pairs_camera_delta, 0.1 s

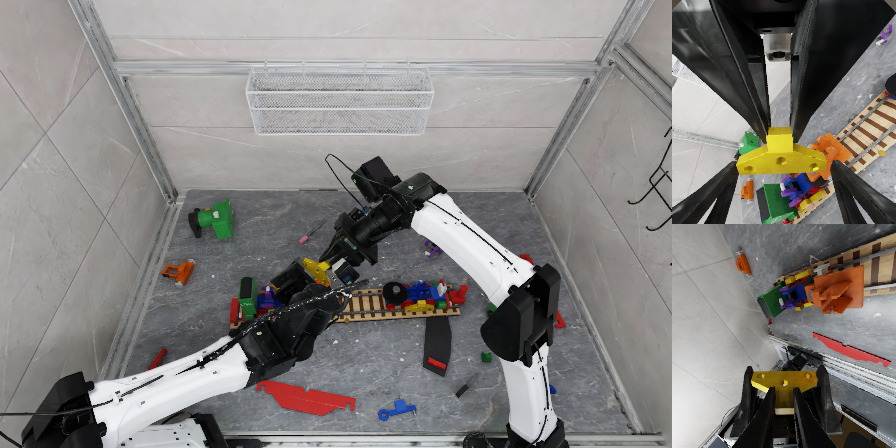R -16 73 764, -73 56 40, 68 66 31, 17. L -49 107 768, 8 -46 88, 65 69 31, 88. Camera 888, 1 -64 -77

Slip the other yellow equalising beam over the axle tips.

R: grip=-5 | L: position x=+3 y=-3 z=-2 rotation rx=+0.5 ry=+1.4 rz=-0.6 grip=+1
